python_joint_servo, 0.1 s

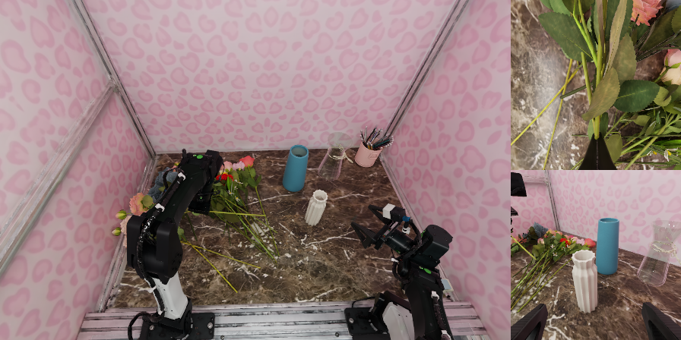R joints -31 43 15 12 -68 -15, 251 -273 205, 78 61 -9, 62 -79 0, 91. L joints -15 105 95 -84 -16 -104, 319 263 160, 0 28 -96, 100 -3 -1, 0. Camera -96 71 876, 63 -1 -77, -3 -100 -1
right.servo_j([-0.542, 0.749, 0.268, 0.205, -1.194, -0.263])
right.gripper.move(0.091)
left.servo_j([-0.259, 1.829, 1.651, -1.471, -0.276, -1.810])
left.gripper.move(0.000)

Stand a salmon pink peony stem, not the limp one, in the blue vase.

right.gripper.move(0.092)
left.servo_j([-0.281, 1.825, 1.669, -1.463, -0.292, -1.803])
